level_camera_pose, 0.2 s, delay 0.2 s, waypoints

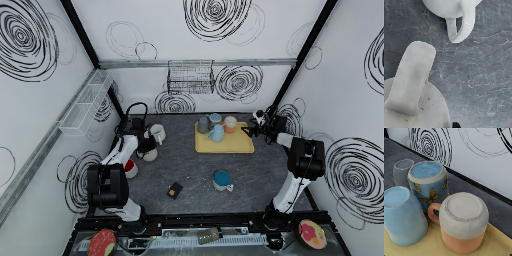R 338 715 636, -71 30 63, 67 5 74, 95. L -221 746 492, 18 90 40, 92 -30 26, 11. Camera 875, 0 76 65, 100 0 0
R585679409429530563567505574095 L445687373518590540592470526011

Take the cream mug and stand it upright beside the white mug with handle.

R589689409430532564568502573095 L438689377503594535593485533000
